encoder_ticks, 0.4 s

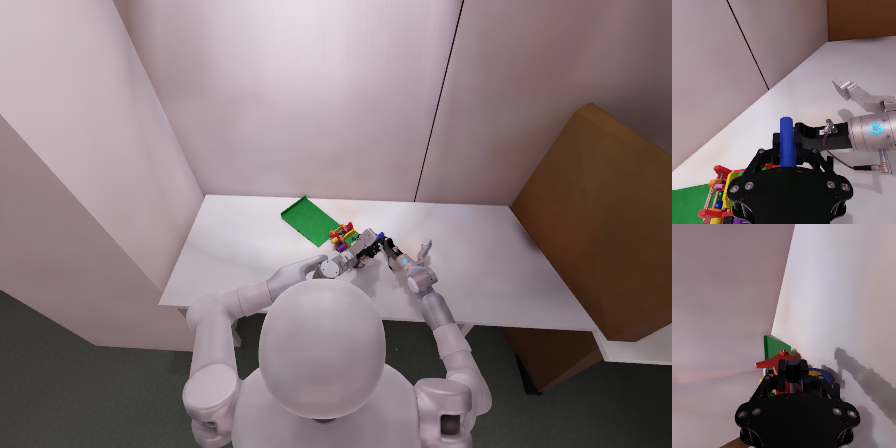R joints 28 28 -28 -76 121 15 -17, 647 -169 66, 84 46 -29, -22 -20 -95, 17. L joints -66 21 81 -91 -57 22 22, 563 -130 186, 73 -64 -25, -69 -66 -30, 16. Camera -122 -31 1109, 63 4 -78, 4 -100 -1
2361,2369,1733,1188,3425,2214,1855,17,1301,2284,2969,1013,1403,2293,2293,16

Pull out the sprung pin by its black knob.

2362,2369,1733,1189,3425,2214,1855,5,1312,2285,2979,1028,1415,2275,2286,1
